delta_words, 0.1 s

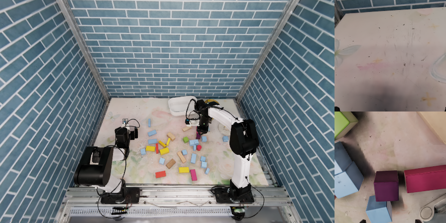R 233 803 491, 0 100 0, 26 0 97, 43. L -260 787 502, -13 40 91, 99 11 10, 94. Camera 884, 1 77 64, 100 -1 0

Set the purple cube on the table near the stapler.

R left 2 down 32 away 1 tipaway 0 open 1 L right 0
